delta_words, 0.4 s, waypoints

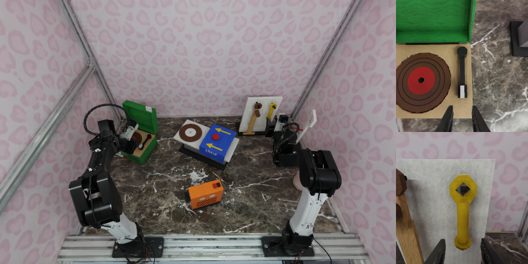R 393 699 659, -3 -7 100, 100 -1 3, 42. L -308 732 526, 25 77 59, 92 1 -39, 23. Camera 887, 0 77 64, 100 0 0

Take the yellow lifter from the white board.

R left 1 down 9 away 27 tipnear 3 ccw 1 open 1 L down 1 tipaway 0 close 1
